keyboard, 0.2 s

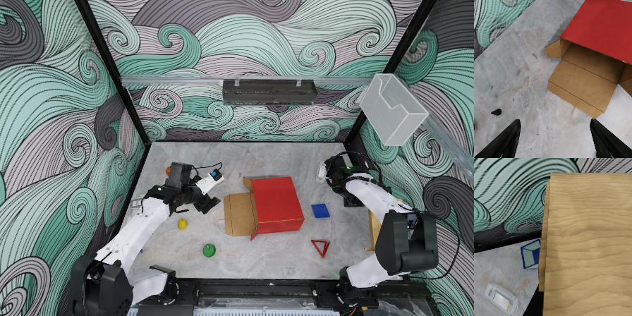R 480 723 415, 73 67 14, -12 32 -94, 10. L -98 700 421, 47 74 49, 61 13 -78, 81. Camera 884, 0 76 65, 100 0 0

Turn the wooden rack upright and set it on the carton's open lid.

R> a24 r44 w9 i5 q4 j8 x10 L> d4 r8 w3 i6 e5
